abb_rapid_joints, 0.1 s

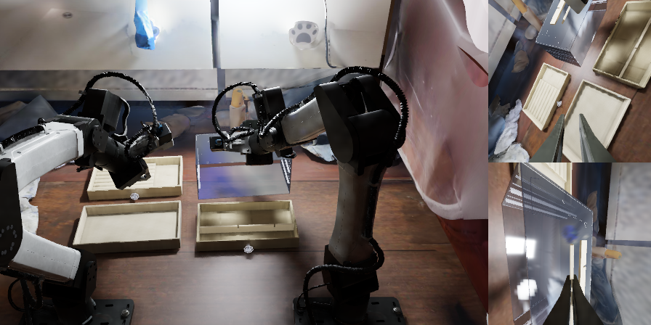R joints 23 93 51 5 -6 -79, 406 -60 121, 69 41 -60, 64 6 77, 3. L joints -13 56 41 -35 12 49, 263 155 154, 56 -34 -76, -79 -48 -37, 21. Camera -555 -53 761, 81 -1 -58, -1 -100 0
T_ROB_R: MoveAbsJ [23.1,93.1,50.7,5.2,-6.1,-78.8], vmax, fine, tool0;
T_ROB_R: g_MoveTo 2.7;
T_ROB_L: MoveAbsJ [-12.8,56.4,41.0,-35.2,11.9,48.6], vmax, fine, tool0;
T_ROB_L: g_MoveTo 20.5;

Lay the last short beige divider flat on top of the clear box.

T_ROB_R: MoveAbsJ [23.2,93.6,51.9,6.1,-6.7,-78.6], vmax, fine, tool0;
T_ROB_R: g_MoveTo 0.0;
T_ROB_L: g_MoveTo 20.9;
